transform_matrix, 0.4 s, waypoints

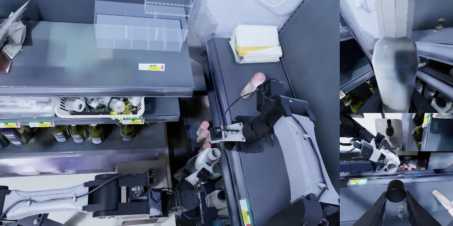R 351 -246 146, 4 9 -99, 94 34 7, 40. L 322 -198 -42, 95 -30 -9, -31 -94 -17, 42. Camera 4 0 828, 48 -4 -88, 25 -95 18
right matrix: -0.347 0.937 0.043 0.351 0.935 0.342 0.093 -0.246 0.072 0.073 -0.995 0.146; gripper: 0.040
left matrix: 0.036 -0.312 0.949 0.322 -0.188 -0.935 -0.300 -0.198 0.982 -0.167 -0.093 -0.042; gripper: 0.042

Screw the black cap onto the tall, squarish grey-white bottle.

right matrix: -0.410 0.912 -0.004 0.322 0.907 0.408 0.107 -0.235 0.099 0.041 -0.994 0.165; gripper: 0.000
left matrix: -0.006 -0.328 0.945 0.317 -0.109 -0.939 -0.326 -0.207 0.994 -0.105 -0.030 -0.023; gripper: 0.000
